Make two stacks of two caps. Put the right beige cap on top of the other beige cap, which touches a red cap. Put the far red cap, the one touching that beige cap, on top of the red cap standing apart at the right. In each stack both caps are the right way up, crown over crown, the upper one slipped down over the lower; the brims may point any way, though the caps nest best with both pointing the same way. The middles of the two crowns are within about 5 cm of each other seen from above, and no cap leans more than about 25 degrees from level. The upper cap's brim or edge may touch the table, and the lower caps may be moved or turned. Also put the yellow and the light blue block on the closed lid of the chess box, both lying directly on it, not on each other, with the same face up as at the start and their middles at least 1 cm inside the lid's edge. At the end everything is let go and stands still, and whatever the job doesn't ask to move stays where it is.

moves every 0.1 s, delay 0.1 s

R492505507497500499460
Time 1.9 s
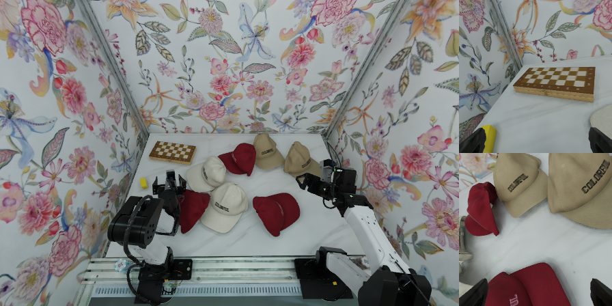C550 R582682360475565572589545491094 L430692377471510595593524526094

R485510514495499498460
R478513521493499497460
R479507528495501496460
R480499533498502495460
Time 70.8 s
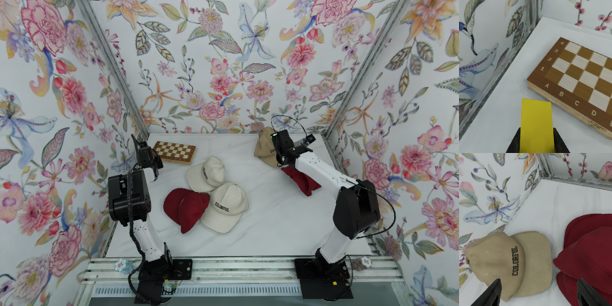C550 R575672397550555566554540426069 L400704413468558575592498540023

L508504533497498499490
L508507533497498499490
L508509533497498499490
L509512533497498499490
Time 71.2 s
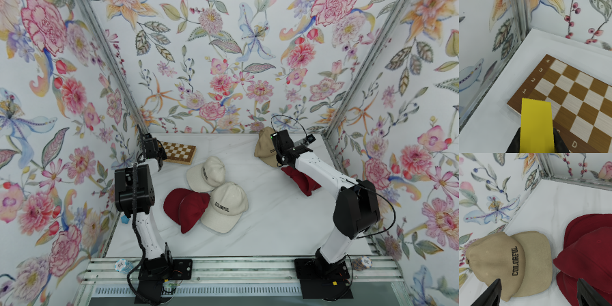C550 R575672397550555566554540426069 L403702424468558575592498540023

L509514532497498500490
L506514522497498500490
L505515519497498500490
L503515517497498500490
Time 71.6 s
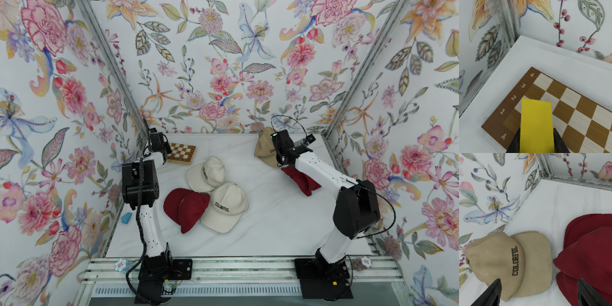C550 R575672397550555566554540426069 L406704432468559575591498540023

L502514519497498500490
L503514516
L503517511
L502518507
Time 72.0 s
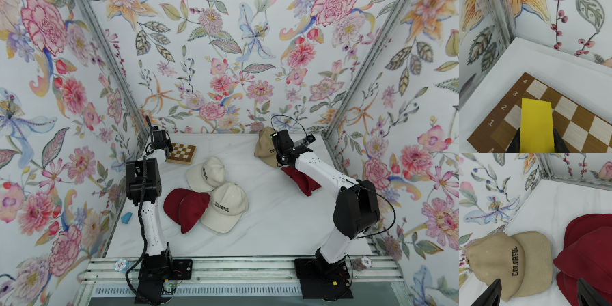C550 R575672397550555566554540426069 L407705437468559574591498541023

L501520506
L501519506
L501518507
L501515508
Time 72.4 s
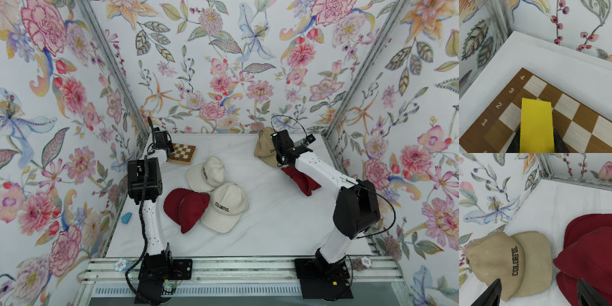C550 R575672397550555566554540426069 L407709437468561572591499541023

L500511508
L500507508
L500505507
L500504507
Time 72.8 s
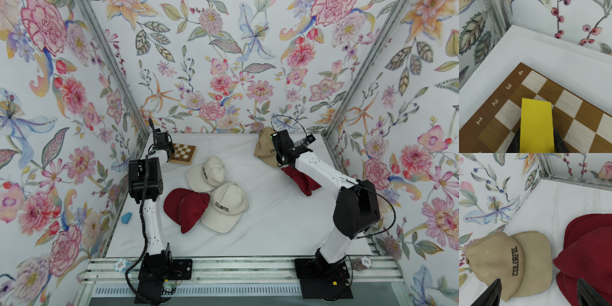C550 R575672397550555566554540426070 L408711437468561572591499542023

L500504506
L500503504
L500501502
hold
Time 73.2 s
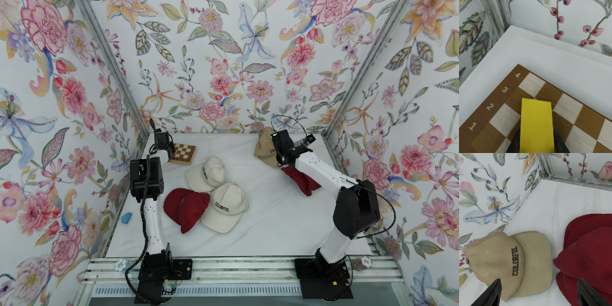C550 R575672397550555566554540426070 L408712438467561572591499542023

hold
hold
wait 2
L500500500500500500526
L500500500500500500526
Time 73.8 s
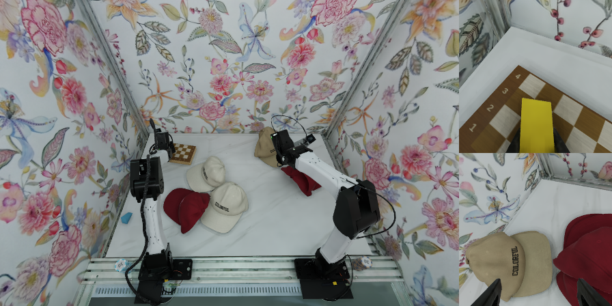C550 R575672397550555566554540426070 L408712439467560572591499542025

L500500500500500500522
hold
hold
hold
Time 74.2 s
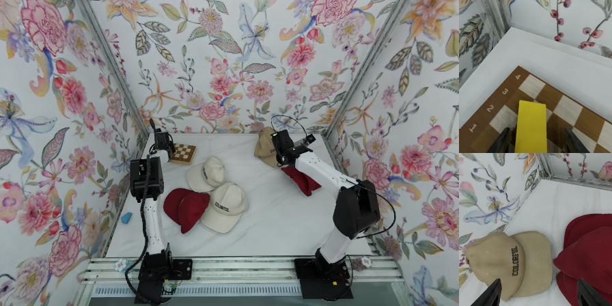C550 R575672397550555566554540426070 L408712439467560573591499542047

L502484497
L503468494
L502457485
L501445477500501500500
L497452469500502501500
L494471461498503501500
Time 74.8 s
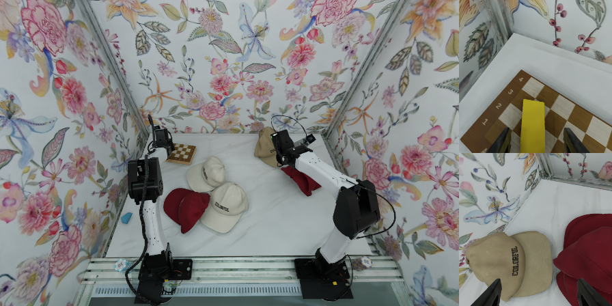C550 R575672397550555566554540426070 L408700436467559574591499542047

L492495456494505501500
L489508455493505501500
L487505457495505501500
L488495460498506502500
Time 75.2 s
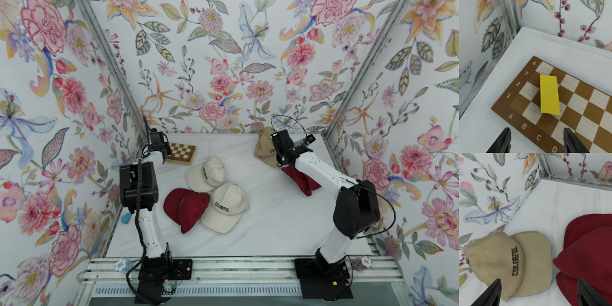C550 R575672397550555566554540426070 L406703422469565569592502540047

L490487464500507502500
L491485465501507502500
L491489464500506502500
L492493462499506502500
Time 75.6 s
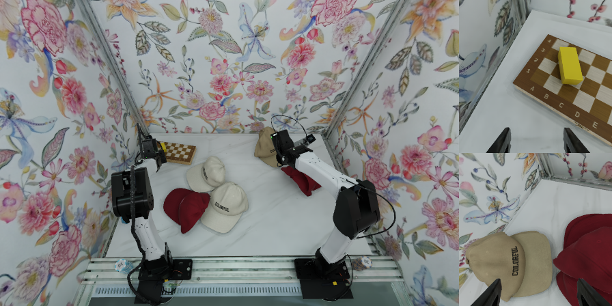C550 R575672397550555566554540426070 L403702411470566569593504536047

L492495462499507502500
L492496462499507502500
L492495462499507502500
L493495462499507502500
